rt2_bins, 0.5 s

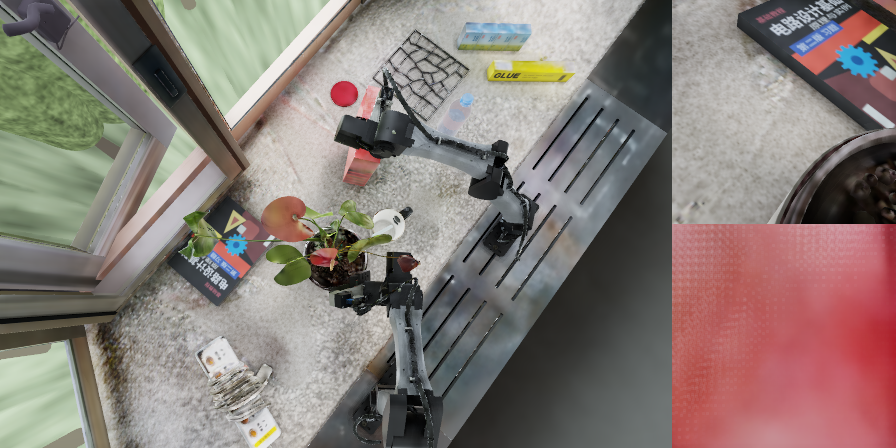R 472 -207 206, 37 -43 -82, -87 -48 -15, 67. L 287 176 160, 73 50 -46, 64 -74 21, 8. Camera 273 191 1168, 11 -15 -98, -78 -63 0

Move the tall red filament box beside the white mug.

0 128 128 127 126 128 128 181 128 128 128 128 128 128 255
